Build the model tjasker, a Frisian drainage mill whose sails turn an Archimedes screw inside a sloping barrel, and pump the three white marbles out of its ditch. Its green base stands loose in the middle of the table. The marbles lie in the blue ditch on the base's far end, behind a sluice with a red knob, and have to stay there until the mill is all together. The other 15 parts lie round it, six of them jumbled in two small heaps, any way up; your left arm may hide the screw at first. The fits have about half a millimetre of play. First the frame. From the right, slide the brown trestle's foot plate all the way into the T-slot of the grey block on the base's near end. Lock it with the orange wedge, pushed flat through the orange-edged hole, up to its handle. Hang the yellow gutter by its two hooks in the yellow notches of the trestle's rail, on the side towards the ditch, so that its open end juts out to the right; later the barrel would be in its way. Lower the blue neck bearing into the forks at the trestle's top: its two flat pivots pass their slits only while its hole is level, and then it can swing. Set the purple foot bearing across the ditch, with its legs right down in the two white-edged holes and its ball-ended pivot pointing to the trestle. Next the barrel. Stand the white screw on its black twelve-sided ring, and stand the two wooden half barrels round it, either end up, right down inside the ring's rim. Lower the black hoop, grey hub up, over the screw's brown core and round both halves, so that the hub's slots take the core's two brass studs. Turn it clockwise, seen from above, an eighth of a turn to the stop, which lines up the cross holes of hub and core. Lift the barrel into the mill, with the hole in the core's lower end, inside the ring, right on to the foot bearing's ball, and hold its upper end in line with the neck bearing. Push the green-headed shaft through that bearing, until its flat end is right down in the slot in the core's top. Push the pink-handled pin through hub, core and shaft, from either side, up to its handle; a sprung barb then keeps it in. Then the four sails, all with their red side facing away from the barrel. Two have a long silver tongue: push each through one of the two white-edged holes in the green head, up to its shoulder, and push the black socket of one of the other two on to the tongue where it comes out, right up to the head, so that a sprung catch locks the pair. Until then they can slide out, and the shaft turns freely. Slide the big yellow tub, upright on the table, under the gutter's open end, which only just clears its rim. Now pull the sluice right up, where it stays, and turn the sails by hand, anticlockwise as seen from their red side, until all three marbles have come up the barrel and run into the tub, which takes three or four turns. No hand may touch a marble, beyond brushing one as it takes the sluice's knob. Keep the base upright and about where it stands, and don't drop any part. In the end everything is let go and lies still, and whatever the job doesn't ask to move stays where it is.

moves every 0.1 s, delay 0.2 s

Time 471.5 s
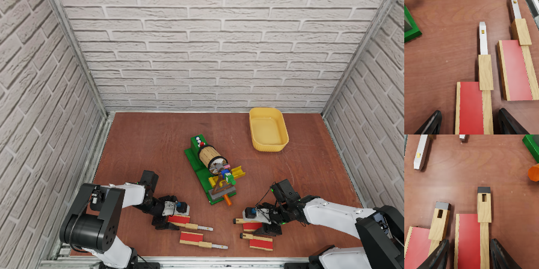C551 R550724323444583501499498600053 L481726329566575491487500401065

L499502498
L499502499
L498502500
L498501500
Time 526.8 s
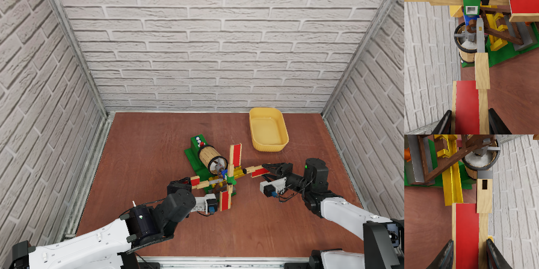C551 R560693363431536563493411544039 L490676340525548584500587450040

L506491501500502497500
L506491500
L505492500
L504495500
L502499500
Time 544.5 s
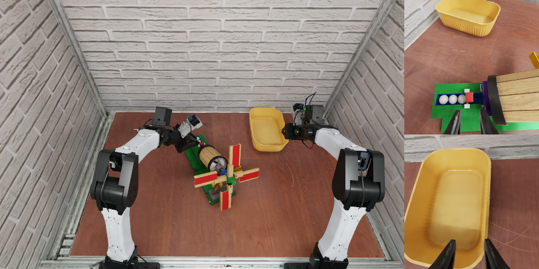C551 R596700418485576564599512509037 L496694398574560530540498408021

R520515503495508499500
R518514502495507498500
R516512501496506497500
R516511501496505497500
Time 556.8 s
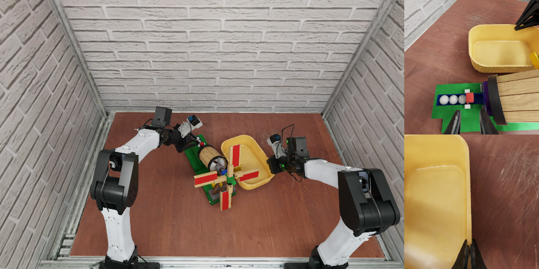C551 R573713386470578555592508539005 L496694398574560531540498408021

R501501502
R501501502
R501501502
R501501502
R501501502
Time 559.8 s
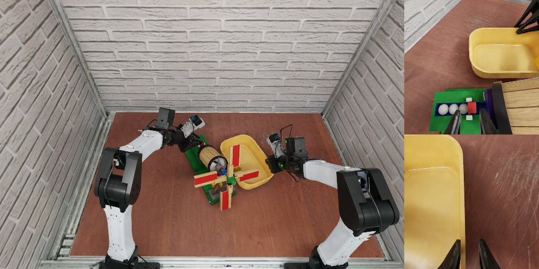C551 R574713388475577558593502538024 L499696400575558532540498408021

R500455486498502507500 L505517500
R501446488499504508500 L504517499
R501453491498505508500 L503517498
R495456487498506508500 L503516497
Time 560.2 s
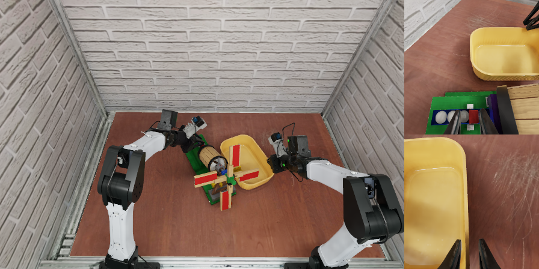C551 R575707385475577558593502537024 L501699402576557532541498409021

R490459481497507508500 L502517497
R486456478497508508500 L501515497
R475457475501508508476 L501513497
R468462472503508508476 L501512496
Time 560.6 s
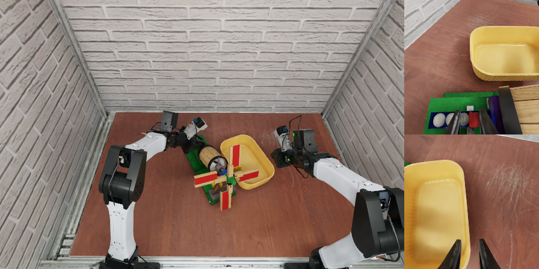C551 R575695384477576561595503532024 L502700402576557532540498409021

R465471468504509508490 L501511496
R479485474501508507500 L501510497
R483489474501510508500 L501505498
R482487473504510510500 L501502499
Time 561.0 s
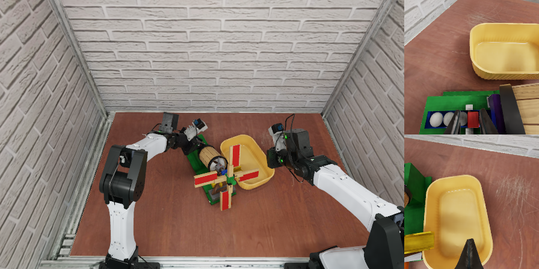C551 R564684377477570567596503529000 L502703401575558532541497409021

R474482467507510511500
R480480476507508511500
R484477478508509514500
R486478475509510516500
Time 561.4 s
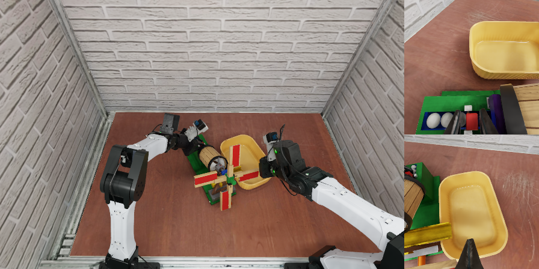C551 R557683368479567571597505524000 L502703401575558532541497409021

R482479469509509517500
R483476470510509519500
R490477477509510519500
R495481480507509518500
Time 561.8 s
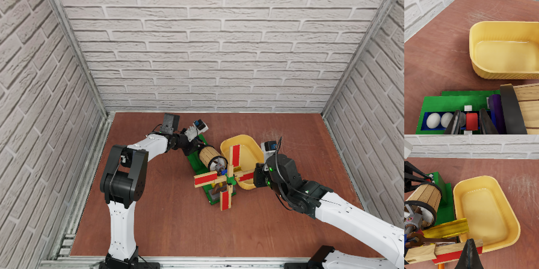C551 R551678359477558579597511520000 L502703401575558532541497409021

R497483484505507516500
R498485488504506514500
R496488490503505514500
R495492491503504514500
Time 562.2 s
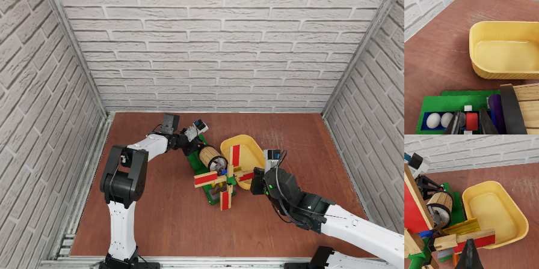C551 R548675353476548585597520516000 L502703401575558532541497409021

R494493491502503515500
R494492492502502514500
R494491498502502513500
R495493502501502511500
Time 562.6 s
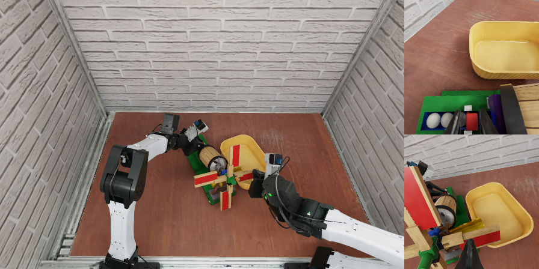C551 R547674351476543587596526513000 L502703401575558532541497409021

R496495503500501509500
R497497501499500507500
R498498499499500506500
R498498498499499506500
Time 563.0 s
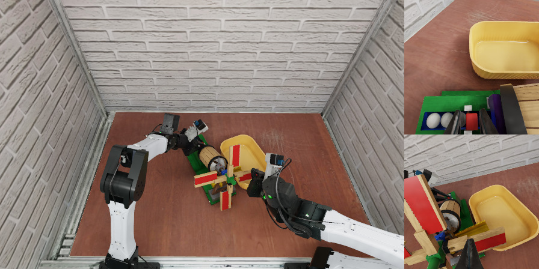C551 R546673351476539589594531512000 L502703401575558532541497409021

R499499498498499505500
R499499498498499505500
R498499498498499504500
R498499498499499503500
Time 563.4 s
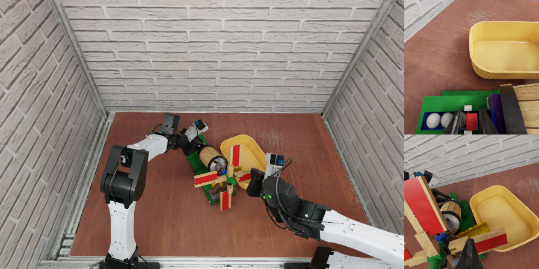C551 R545673351475539589594533512000 L502703401575558532541497409021

R499499498
R499499498
hold
hold
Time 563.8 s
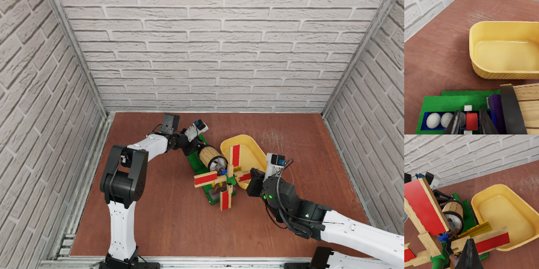C551 R545672351474538589592536511000 L502703401575558532541497409021

R500502499
hold
hold
hold
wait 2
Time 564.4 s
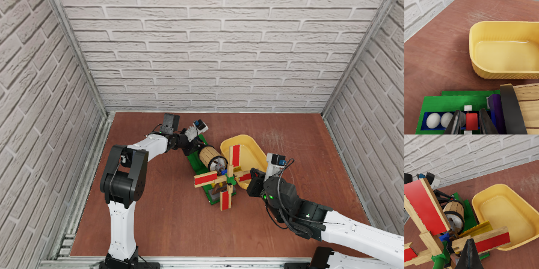C551 R545672351474538588592537512000 L502703401575558532541497409021

L500500499500499500480
L500500499500499500480
L499500500500499500487
L499500499499499500487
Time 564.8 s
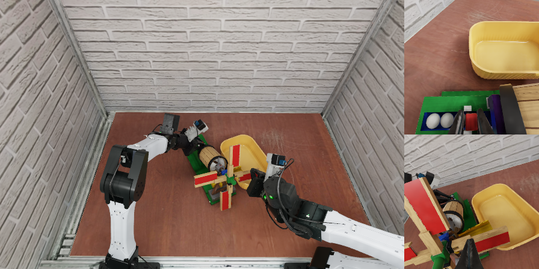C551 R545673351474539588592537512000 L502703401575558532541498409014

L499500500499499500487
L500500499
L499500500
L499500500
hold
L500498500
L500495500
L499492500
L500489500
L500487500
L500484501
L500481501
L500479500
L500500500
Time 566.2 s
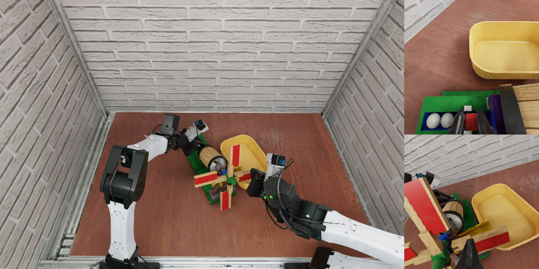C551 R545673351474539588592537512000 L502703401574558533541498409014

L500500500500500500490
hold
hold
hold
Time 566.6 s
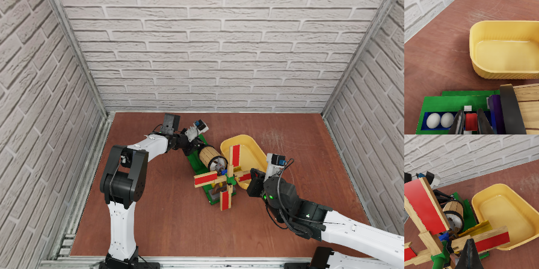C551 R545673351474539588592537512000 L502703401574559533542498409014

L500499500500500500514
L500499500500500500507
L500499500500500500505
hold
hold
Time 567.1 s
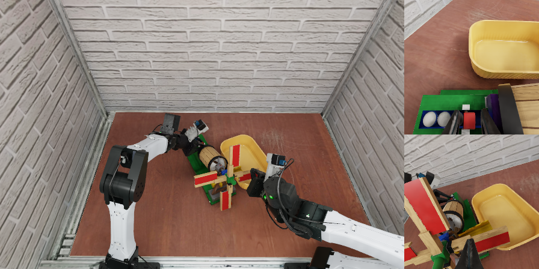C551 R545673351474539588592537512000 L502703400574559532542496410022

L500500502
L500499502
L500496502
L501493501
L501493501
L500493501
L501493502502501500480
L501493502502501500480
L502492500501501499487
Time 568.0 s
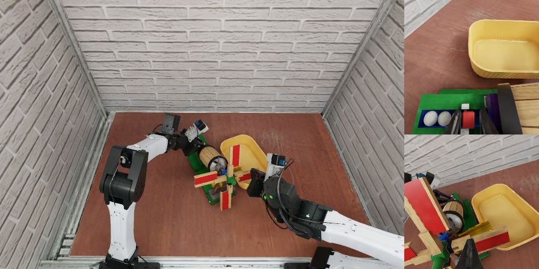C551 R545673351474539588592536512000 L502703401573560533543497410018

L502493499500501498487
L502493500500501498487
L502493500
L502492500
L502492500
L502493500
L502492500
L502493500
L502493500
L502493500
L502492500500501498514
L502492500500501498506
L502492500
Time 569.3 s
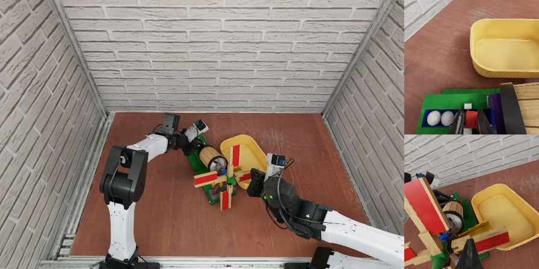C551 R545673351474539588592536512000 L502703401573560533542499409015

L502493502
L502493502
L502493502
L502493502
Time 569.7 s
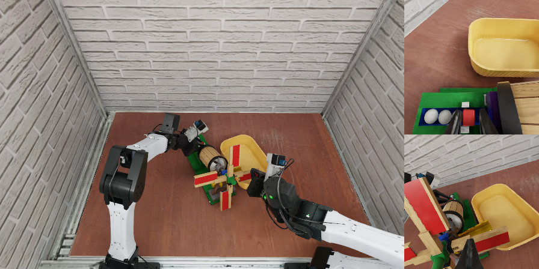C551 R545673351474539588592536512000 L502703400573560532542496409020

L502493502
L502493502
L502493502
L502494502
L502494502
L502495502
L501495502
L500498503
L499500503
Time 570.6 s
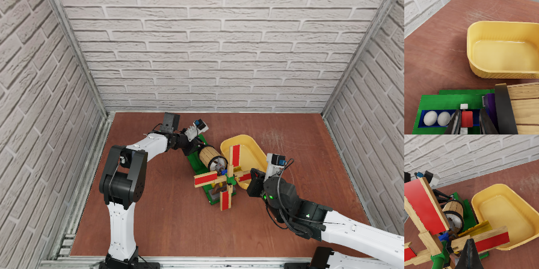C551 R545673351474539588592536512000 L502702400575559531541495409020

L499501503
L499501503
L499501502
L499502502
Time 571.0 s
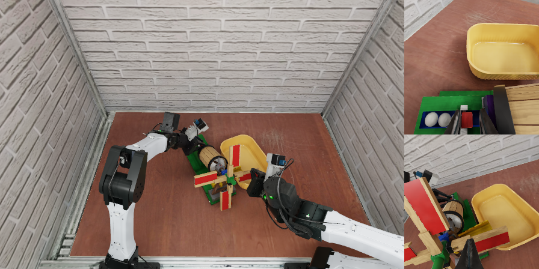C551 R545673351474539588592536512000 L503701400575559531541496409020

L499502502
L499502501
L499502501
L499502500
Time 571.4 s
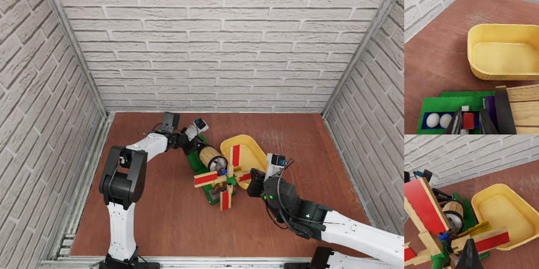C551 R545673351474539588592536512000 L503701400575558532541497409020

L499502500
hold
hold
L500501499500500501480
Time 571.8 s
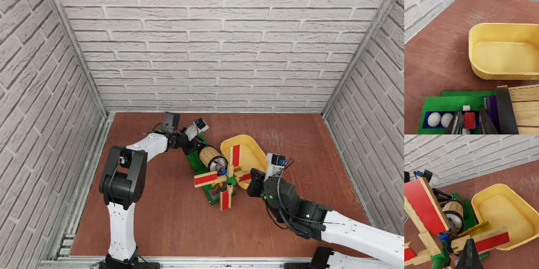C551 R545673351474539588592536512000 L502701401574559532542497409020

L500501499500500501480
L500501499500500500490
L500501499500500500490
L500501499500500500490
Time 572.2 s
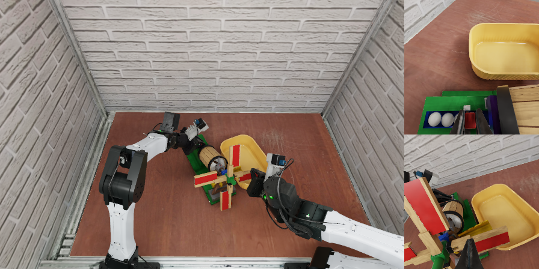C551 R545673351474539588592536512000 L502702401574559533542497409012

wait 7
L500498499
L500495499
L500493499
L500490499
L500487499
L500485499
L500483499
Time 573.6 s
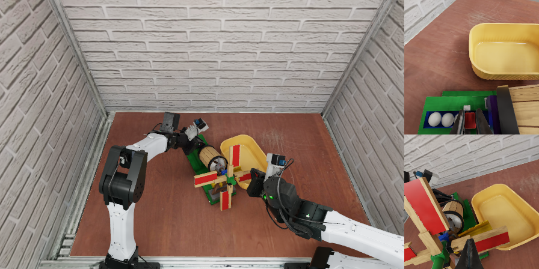C551 R545673351474539588592536512000 L502701401574559533542498409012

L500482499
L500481499
L500481499
L500481499
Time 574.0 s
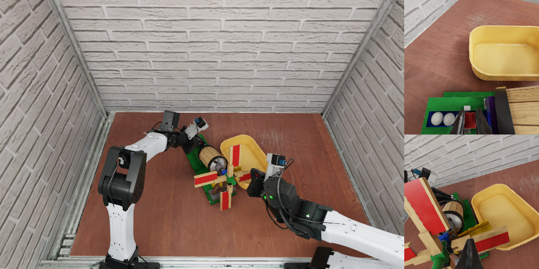C551 R545673351474539588592536512000 L502699401574559533542498409012

L500482499
L500485499
L500487500
L500488500
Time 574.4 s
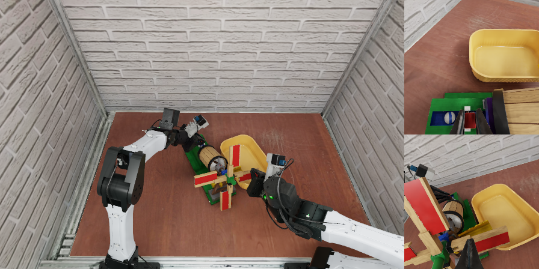C551 R545673351474539588592536512000 L502697401574559533542498409012

L500488500
L500500500
hold
hold
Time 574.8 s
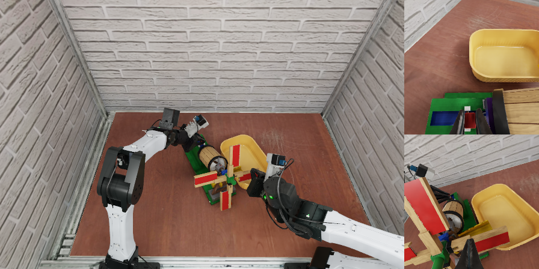C551 R545673351474539588592536512000 L502696401574559533542498409012

hold
L500500500500500500514
L500499500500500500512
L500500500500500500510
hold
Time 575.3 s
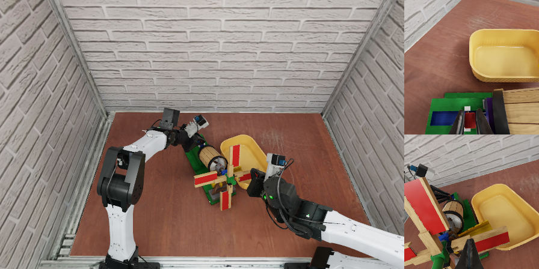C551 R545673351474539588592536512000 L502697401574559533542498409018

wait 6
R497500503499498500500
R494500506
R491501509500497500500 L497496501
R489500511500497501500 L495492501
R489497513501497503500 L493486499
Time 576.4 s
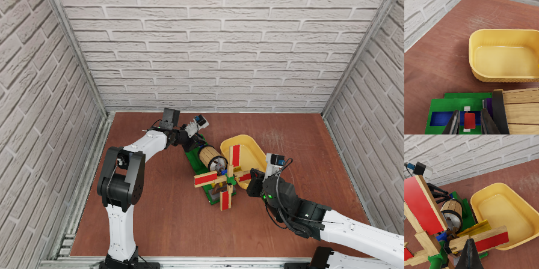C551 R545674351474540588593535511000 L502697401574559533542498409023

R488495514502497504500 L492479498
R490492510502497504500 L493480500
R489491508503497504500 L491481500
R490490508503497504500 L491486498
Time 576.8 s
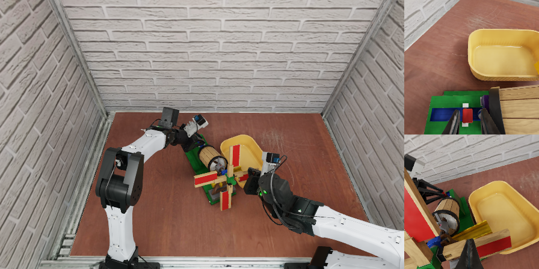C551 R544678355475542587594533511000 L501694400574559533542497409023

R491491509502498503500 L490489496
R492492508502498503500 L491489496
R492490506502498503500 L494490496
R491489508502498504500 L495491496
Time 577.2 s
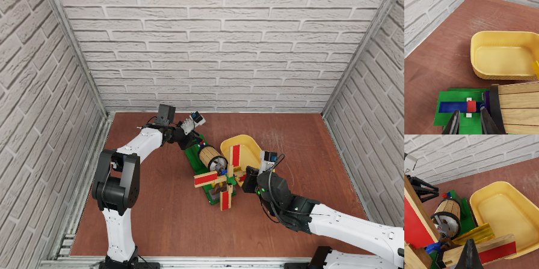C551 R543678357474542587593534511000 L498691400573560534543498410023

R491490510502498504500 L495492496
R491491511502498504500 L494492496
R491490509502498504500 L495493496
R491488507502498504500 L497493497
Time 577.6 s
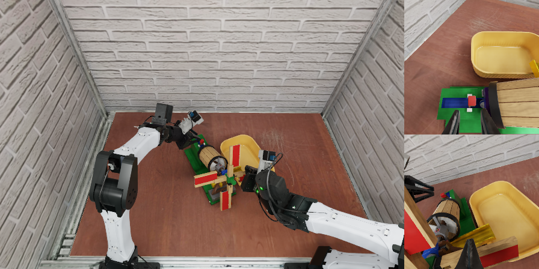C551 R542680358475542587594534511000 L497689399573560534543499410023

R492487505503498504500 L499495497
R493486504503498504500 L500497498
R494487504502498503500 L500497498
R494489503502498503500 L500497498
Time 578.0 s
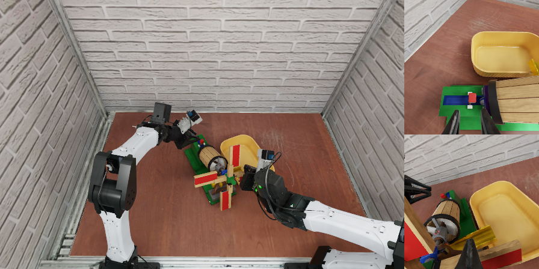C551 R542680359474542587593534511000 L496688399573560534543499410023

R495490503502498503500 L500497499
R496495502 L500497500
R498497501 L500497500
R499498500 L501497501
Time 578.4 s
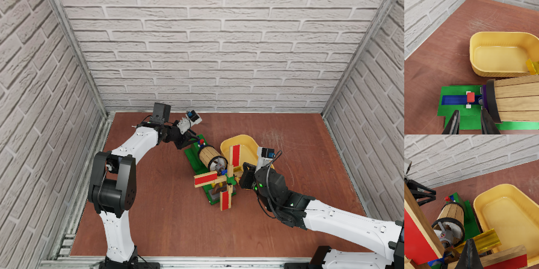C551 R540677360472540587592536513000 L496688398574559533542498409023

L500498501
L500498501
hold
hold
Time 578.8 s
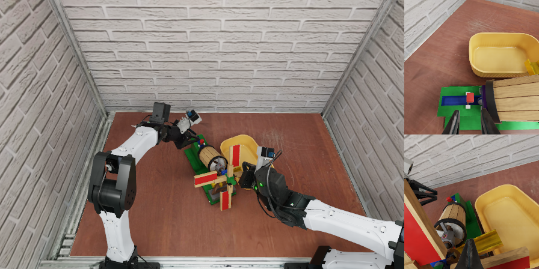C551 R540677360471539587592537514000 L496687398574559532541498409023

R497496501
R493491501
R487486501
R484486500
R477488496497501497500
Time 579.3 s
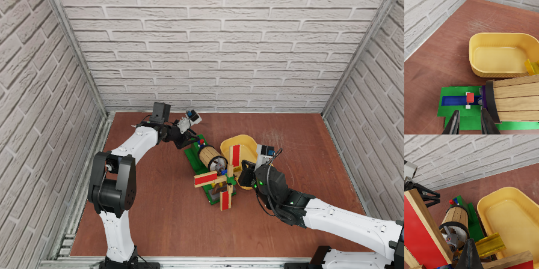C551 R539674361470537588591538515000 L496687398574559532541498409023

R472490493497502496500
R468495488497502497500
R467502484496503497500
R478508486496504496500
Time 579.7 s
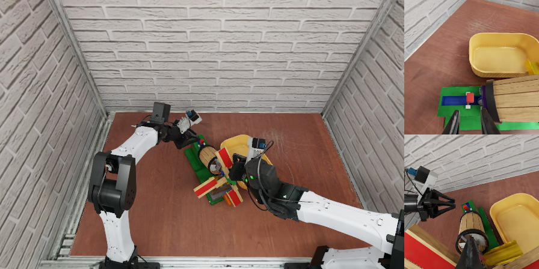C551 R529666361468536588591539518000 L496687398574559532541498409023

R479514484497505496500
R479518481498506497500
R482518482498505497500
R484524480498505498500
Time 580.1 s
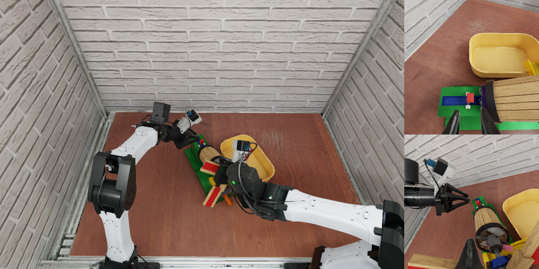C551 R518665356467537587591538518000 L496687398574559532541498409023

R488527479499505498500
R491525481500505499500
R495532481500504499500
R501537481500505500500
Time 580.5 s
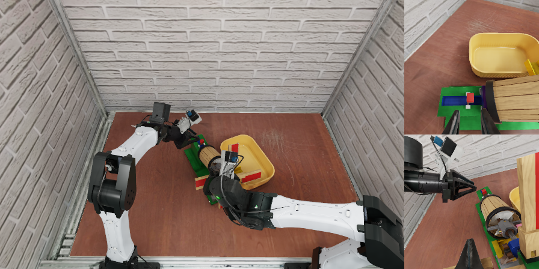C551 R510671350468539586592536517000 L496687398574559532541498409023

R504537483500505499500
R510541484500504498500
R517542486500504499500
R518536489501504500500
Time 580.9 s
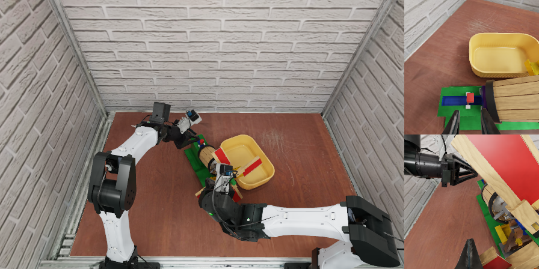C551 R507680344468539586592536517000 L496687398574559532541498409023

R524534492501504500500
R529532496501504501500
R529528497501504501500
R535521502501504501500
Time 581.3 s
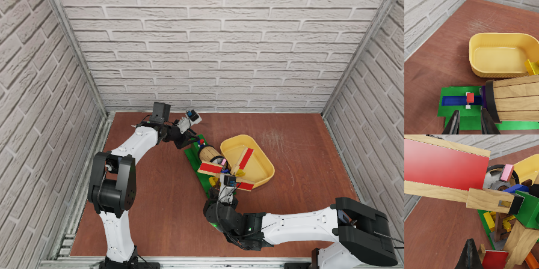C551 R512690341470540587592535516000 L496687398574559532541498409023

R538514507501504502500
R536510507501503502500
R536504510
R535500512
